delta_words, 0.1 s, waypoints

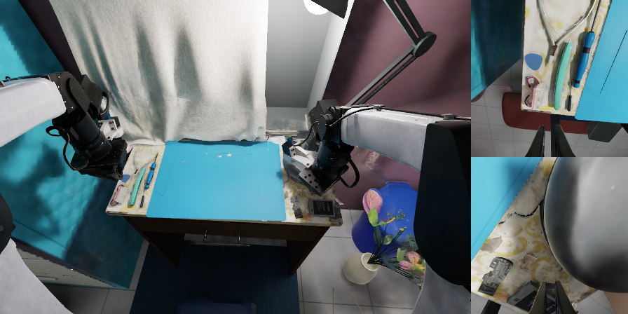R 184 546 302, -1 100 3, 77 -1 64, 11. L -298 481 310, 0 100 0, 100 0 8, 13. Camera 570, -2 80 60, 100 3 0

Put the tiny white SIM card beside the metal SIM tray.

R right 2 down 3 away 2 tipaway 1 tipleft 1 close 3 L up 1 away 1 tipnear 1 close 1
